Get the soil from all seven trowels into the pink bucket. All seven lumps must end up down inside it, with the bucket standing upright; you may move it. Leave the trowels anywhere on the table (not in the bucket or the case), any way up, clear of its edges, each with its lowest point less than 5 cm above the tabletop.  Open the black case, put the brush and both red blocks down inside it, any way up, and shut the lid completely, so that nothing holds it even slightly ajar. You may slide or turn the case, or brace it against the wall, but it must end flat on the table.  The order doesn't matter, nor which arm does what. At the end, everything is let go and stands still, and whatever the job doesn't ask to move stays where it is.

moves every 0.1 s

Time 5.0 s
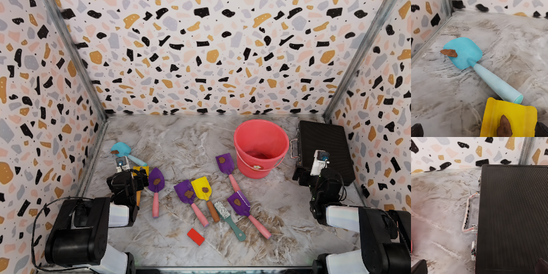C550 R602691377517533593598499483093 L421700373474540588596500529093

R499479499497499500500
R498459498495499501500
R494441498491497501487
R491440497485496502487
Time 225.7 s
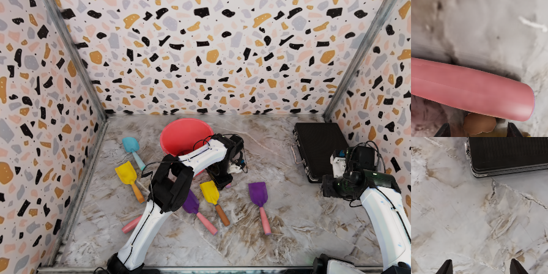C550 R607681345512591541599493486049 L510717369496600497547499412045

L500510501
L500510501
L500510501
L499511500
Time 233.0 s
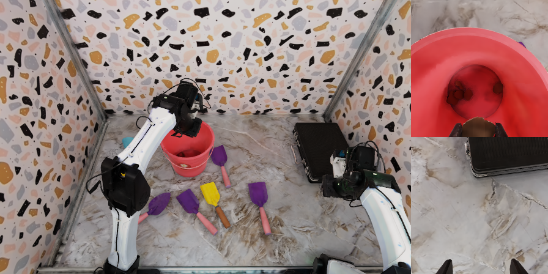C550 R607681345512591541599493486049 L484668397516589542593501462023

L494543521499497497500
L494541519500497498500
L497545515
L500539511
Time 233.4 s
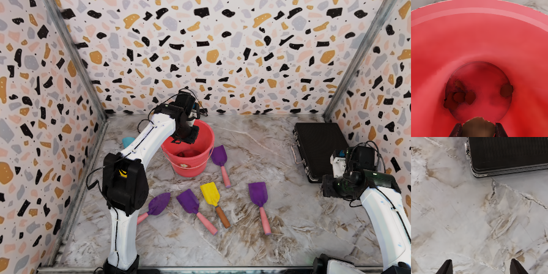C550 R607681345512591541599493486049 L481682398515591538593500464023

L500538507500499499500
L500533508501499498500
L500528508
L498532504500499499500
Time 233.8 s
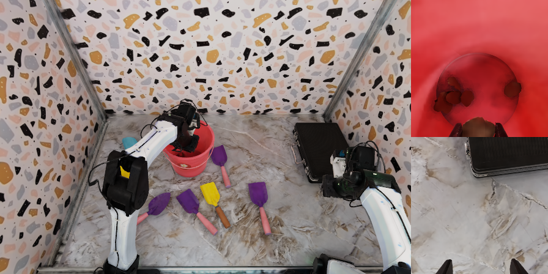C550 R607681345512591541599493486049 L481692397514593535593500464023

L498535503499499499500
L498539501498499500500
L498539502497499500500
L498540502496499500500
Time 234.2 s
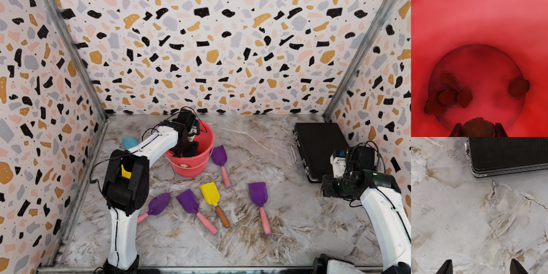C550 R607681345512591541599493486049 L480699395513593533593500464023

L497544500495499501500
L497540499495499501500
L498531501496499501500
L499521504498499500512
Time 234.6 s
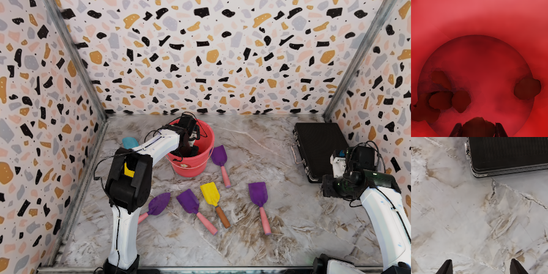C550 R607681345512591541599493486049 L480705394512595530593500464023

L499517505499499499512
L499516504499499500507
L499517504
L498517503
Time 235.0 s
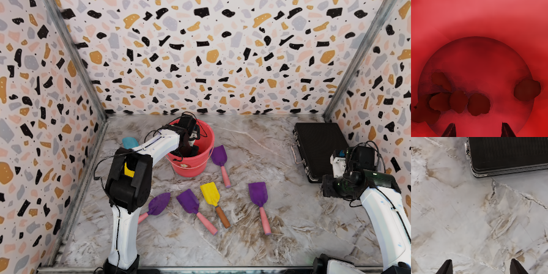C550 R607681345512591541599493486049 L480705394512595530593500464035

L498517503
L498508502
L497500501
L497487499
L496475499
L497461500
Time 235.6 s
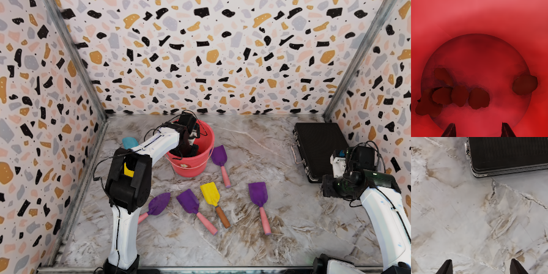C550 R607681345512591541599493486049 L479702393511595528593500464035

L496451499499499499500
L496443499500499499506
L495441496499499499506
L493442491500499499513
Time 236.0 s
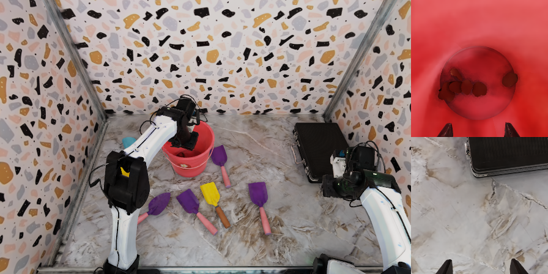C550 R607681345512591541599493486049 L480683395512594531593500465042

L492442488500500499510
L489447479501500499514
L487450473502500498509
L484461464500500499513
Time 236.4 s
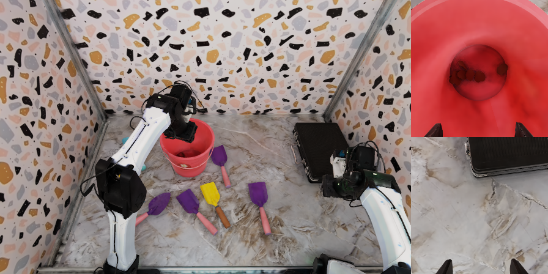C550 R607681345512591541599493486049 L478665390514593535594499465060

L484470464499500500508
L485483467
L488496476496500501500
L487492474498500500500
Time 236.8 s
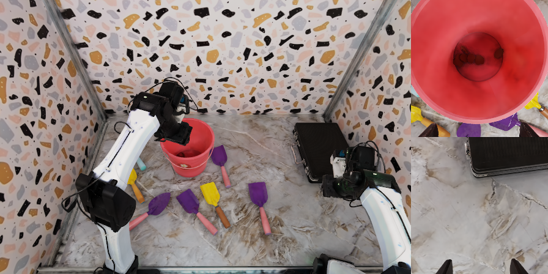C550 R607681345512591541599493486049 L474656379514592535594499465066

L485483468501500499500
L488484475
L493487487
L498500500
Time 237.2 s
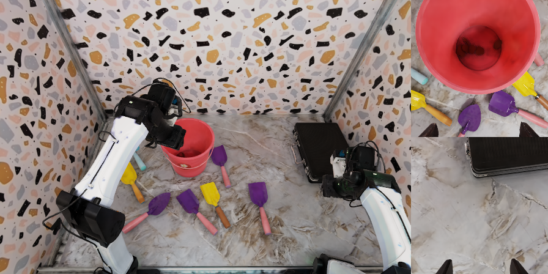C550 R607681345512591541599493486049 L470649371515591539594499465066

L500510505
L500511506
L500511506
L500511507
L500511507
L500511507
L501511507
L501511507
L501511506
L501510506
L501510506
L501509506
L501509506
L501509506
L501509506
L501509506
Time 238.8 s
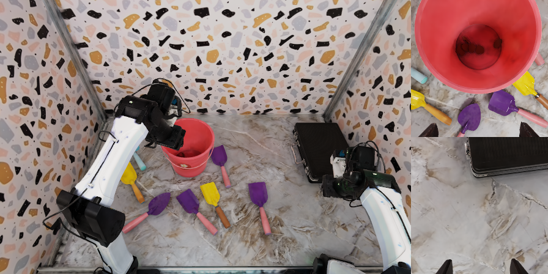C550 R607681345512591541599493486049 L470650371515591538594499465066

L501508505
L501505504
L501502503
L501499503
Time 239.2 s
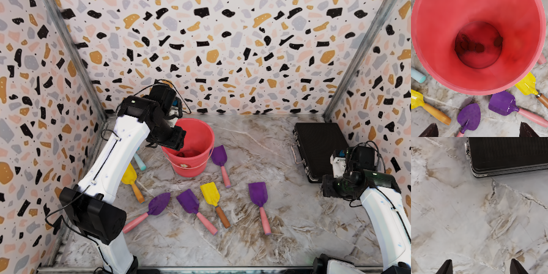C550 R607681345512591541599493486049 L470652371515592536594498465066

L501499503
L501499503
L501499503
L501499503
L500499502
L500499502
hold
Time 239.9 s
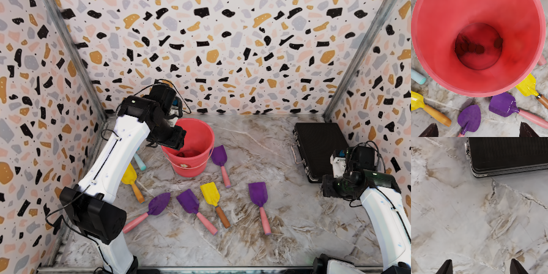C550 R607681345512591541599493486049 L470652372515592536594499465066

hold
hold
hold
hold
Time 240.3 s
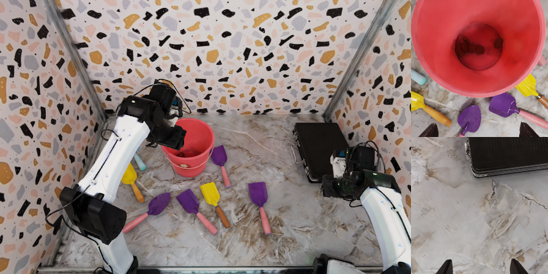C550 R607681345512591541599493486049 L470652372515592537594499465066

hold
hold
hold
hold
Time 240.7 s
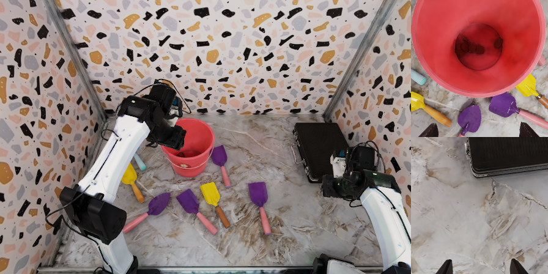C550 R607681345512591541599493486049 L470652372515592537594499465066

done
